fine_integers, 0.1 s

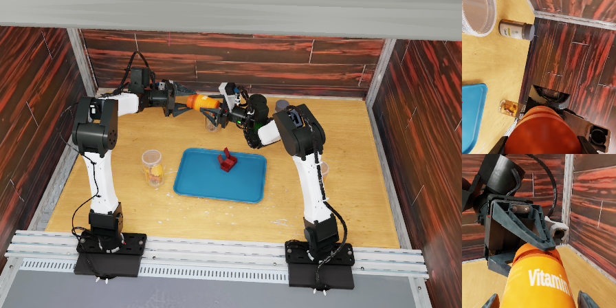R 425 55 223, 31 94 11, 95 -31 1, 62. L 441 110 226, 29 -93 -23, 21 -18 96, 53. Camera -606 -72 1093, 68 3 -73, 5 -100 1
42496,5515,22300,-13413,-9776,-15040,6198,44092,11026,22636,17617,4040,1093,5256

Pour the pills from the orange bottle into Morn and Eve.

42520,5536,22272,-13386,-9799,-15075,4511,44064,11005,22536,17630,4067,1065,4228
